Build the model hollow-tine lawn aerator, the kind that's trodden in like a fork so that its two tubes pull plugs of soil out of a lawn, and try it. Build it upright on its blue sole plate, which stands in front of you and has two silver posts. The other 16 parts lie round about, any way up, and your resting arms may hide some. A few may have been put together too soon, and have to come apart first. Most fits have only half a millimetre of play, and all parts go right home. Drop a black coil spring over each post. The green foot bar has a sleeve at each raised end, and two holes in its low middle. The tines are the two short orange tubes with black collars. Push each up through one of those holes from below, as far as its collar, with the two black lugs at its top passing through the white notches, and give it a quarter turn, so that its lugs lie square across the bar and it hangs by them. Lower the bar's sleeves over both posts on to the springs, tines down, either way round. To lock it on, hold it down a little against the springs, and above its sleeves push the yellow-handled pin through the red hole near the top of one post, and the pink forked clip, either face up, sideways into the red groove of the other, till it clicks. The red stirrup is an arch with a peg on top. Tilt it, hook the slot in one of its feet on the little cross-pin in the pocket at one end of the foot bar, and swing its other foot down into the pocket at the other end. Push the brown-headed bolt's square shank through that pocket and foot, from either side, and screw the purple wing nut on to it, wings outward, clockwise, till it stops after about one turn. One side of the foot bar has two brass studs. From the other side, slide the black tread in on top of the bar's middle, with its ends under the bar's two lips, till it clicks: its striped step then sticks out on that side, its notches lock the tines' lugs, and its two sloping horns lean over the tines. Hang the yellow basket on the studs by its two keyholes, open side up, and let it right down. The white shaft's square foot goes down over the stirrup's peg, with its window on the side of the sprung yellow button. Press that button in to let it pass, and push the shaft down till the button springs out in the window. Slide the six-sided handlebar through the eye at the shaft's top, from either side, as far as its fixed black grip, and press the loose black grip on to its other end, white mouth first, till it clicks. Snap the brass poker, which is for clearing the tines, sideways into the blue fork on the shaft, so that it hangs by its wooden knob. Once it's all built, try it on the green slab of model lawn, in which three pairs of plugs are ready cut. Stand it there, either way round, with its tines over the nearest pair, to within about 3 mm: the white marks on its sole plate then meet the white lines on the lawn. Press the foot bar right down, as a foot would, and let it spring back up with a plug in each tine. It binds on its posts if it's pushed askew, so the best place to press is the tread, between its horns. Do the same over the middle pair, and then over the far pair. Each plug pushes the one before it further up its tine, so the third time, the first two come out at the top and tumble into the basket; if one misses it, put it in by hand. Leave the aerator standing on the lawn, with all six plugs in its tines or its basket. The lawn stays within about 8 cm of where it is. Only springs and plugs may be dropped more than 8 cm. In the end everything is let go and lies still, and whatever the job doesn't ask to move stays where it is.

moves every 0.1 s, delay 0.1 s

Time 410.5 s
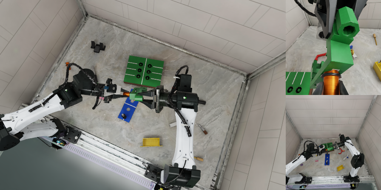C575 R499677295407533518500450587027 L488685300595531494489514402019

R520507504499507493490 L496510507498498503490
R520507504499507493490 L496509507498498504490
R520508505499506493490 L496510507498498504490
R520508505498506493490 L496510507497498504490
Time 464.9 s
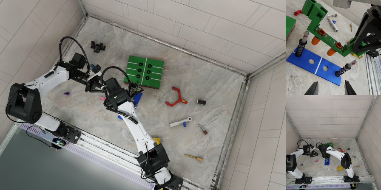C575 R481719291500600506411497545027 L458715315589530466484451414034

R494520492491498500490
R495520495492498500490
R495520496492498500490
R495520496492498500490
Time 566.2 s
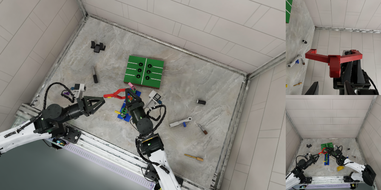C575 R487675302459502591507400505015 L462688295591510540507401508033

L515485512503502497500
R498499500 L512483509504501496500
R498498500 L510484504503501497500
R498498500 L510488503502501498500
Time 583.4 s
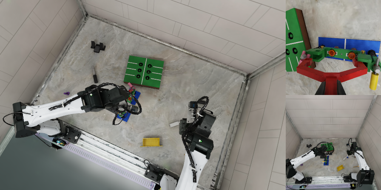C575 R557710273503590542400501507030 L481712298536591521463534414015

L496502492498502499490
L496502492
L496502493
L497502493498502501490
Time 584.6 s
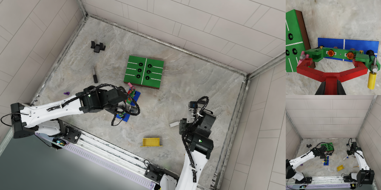C575 R557710273503590542400501507030 L480711297537591521462535414015

L498503498
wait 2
L499502500497500501490
L498504500494501503490
L499503502493501503490
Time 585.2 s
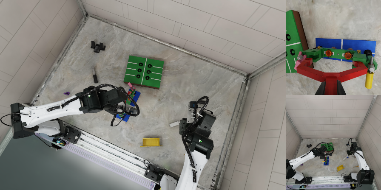C575 R557710273504590542400501507030 L480712296537591519461534414015

L501503502492501503490
L503503503493500503490
L503502503494500503490
L503503503495500503490
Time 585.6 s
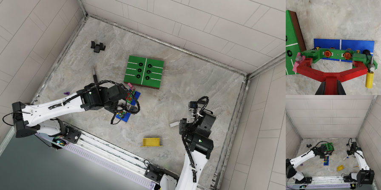C575 R557710273504590542400501507030 L480712297536592514460529413015

L503502503495500503490
L503502503495500503490
L503502503495500503490
L503502504495499502490
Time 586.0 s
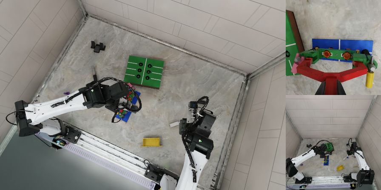C575 R557710273504590542400501507030 L480712298534593511459525412015

L503502505496499501490
L503501505496499501490
L503501504
L503501503
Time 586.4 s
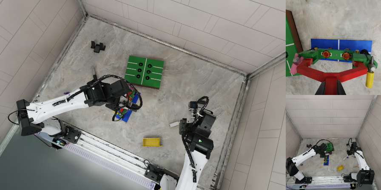C575 R557710273504590542400501507030 L480713298533594509460523411015

L503501503
L503501503
L503501503
L503501502
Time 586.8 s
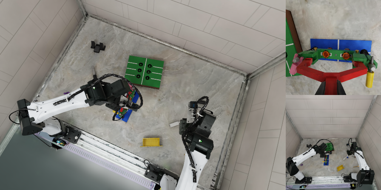C575 R557710273504590542400501507030 L480713298532594508460521411015

L502500502
hold
hold
hold
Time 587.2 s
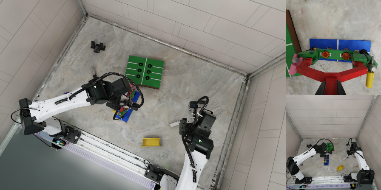C575 R557710273504590542400501507030 L481713299531595507460520411015

hold
L500501500
L499501499499500501490
L499502500498501501490
L500502500497501502490
L499502499496501502490
L499503498496501502490
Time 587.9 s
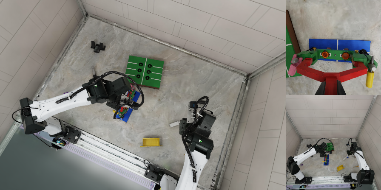C575 R557710273504590542400501507030 L481713299531595505459518410015

L498503498496501503490
L499503499495501503490
L500503500494501503490
L500503500494501503490
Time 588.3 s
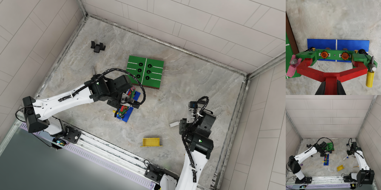C575 R557710273504590542400501507030 L481714300529596502459514410015

L500503500494501503490
L500503500494501503490
L500503500494501502490
L500503500494501502490
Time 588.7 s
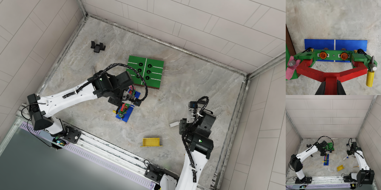C575 R557710273504590542400501507030 L482714301526596497459508409015

L500503500495501502490
L500503500495501503490
L501503501496500502490
L502502503496500502490
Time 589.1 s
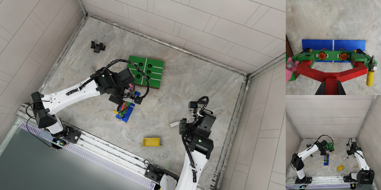C575 R557710273504590542400501507030 L482715302524597492459503409015

L502502502
L501501501
hold
hold
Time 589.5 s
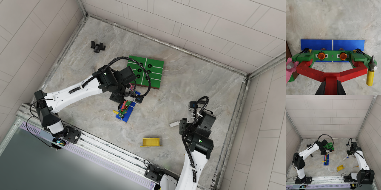C575 R557710273504590542400501507030 L482715302523597489459500409015

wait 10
L500500500
L500500500500500500520
L500500500500500500520
L500500501501500500517
L499499503
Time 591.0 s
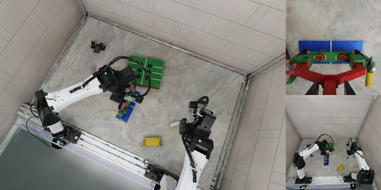C575 R557710273504590542400501507031 L483716302523596487459498409033

L499498503
L498498503
L498498503
L498498502
L498498502
L498498501
